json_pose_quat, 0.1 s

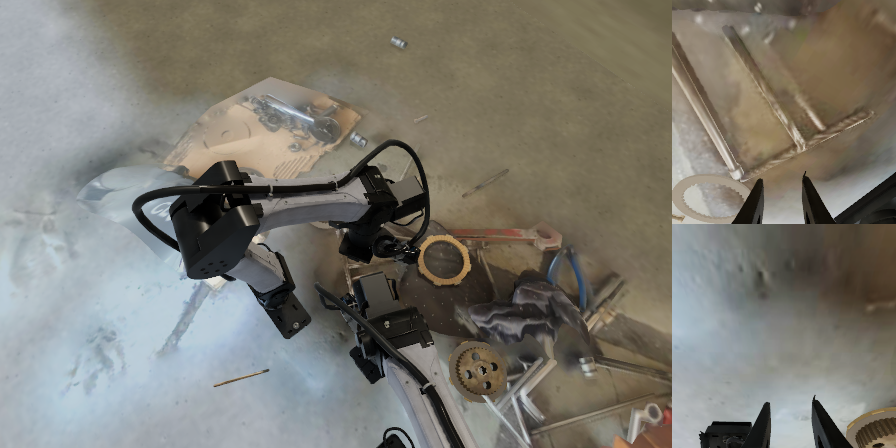R 91 -8 77, -1 -3 -100, 100 -1 -1, 27. L 199 180 73, -3 -1 -100, -86 -51 3, 26. Camera 0 0 812, 24 32 -92, 79 -61 0
{"right": {"position": [0.091, -0.008, 0.077], "rotation": [0.006, 0.709, 0.705, -0.015], "gripper": 0.027}, "left": {"position": [0.199, 0.180, 0.073], "rotation": [0.013, 0.869, -0.495, -0.009], "gripper": 0.026}}

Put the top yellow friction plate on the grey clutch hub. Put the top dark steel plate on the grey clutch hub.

{"right": {"position": [0.128, 0.005, 0.080], "rotation": [0.005, 0.684, 0.729, -0.005], "gripper": 0.028}, "left": {"position": [0.199, 0.225, 0.076], "rotation": [-0.001, 0.884, -0.467, -0.008]}}
